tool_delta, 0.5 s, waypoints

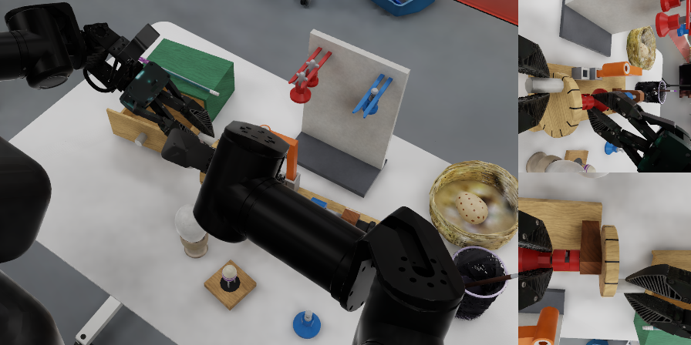R -10 867 613, 3 83 56, 39 -53 75, 19. L -96 854 692, 75 53 -39, -46 -1 -89, 19. Camera 967, 0 81 59, 100 0 0

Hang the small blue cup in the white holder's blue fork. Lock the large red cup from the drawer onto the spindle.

R504500501500500500481 L500500500500500500481
